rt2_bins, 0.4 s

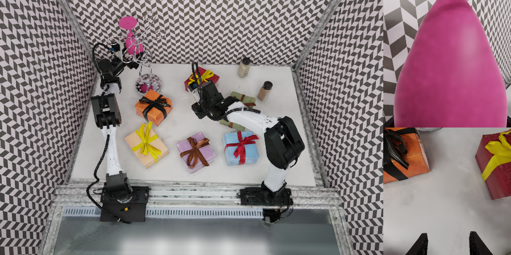R 372 0 144, 51 40 -76, 64 -77 3, 42. L 678 311 191, 69 -68 23, -69 -72 -5, 93. Camera -184 20 1004, 46 0 -89, 1 -100 0

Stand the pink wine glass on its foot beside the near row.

0 164 117 128 134 122 112 180 128 128 129 128 128 128 0
